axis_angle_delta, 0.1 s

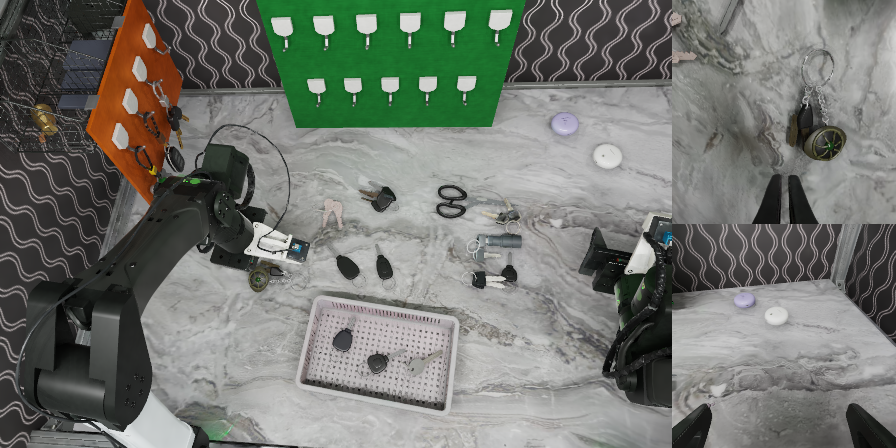R 364 -343 88, 93 -16 -33, -18 -98 -4, 90. L 345 249 74, 15 -8 -99, -96 21 -17, 5. Camera -3 -1 868, 44 13 -89, 7 -99 -11

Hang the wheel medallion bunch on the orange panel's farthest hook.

right position: 0.0 0.0 0.0
left position: 0.0 0.0 0.0; gripper: 0.1
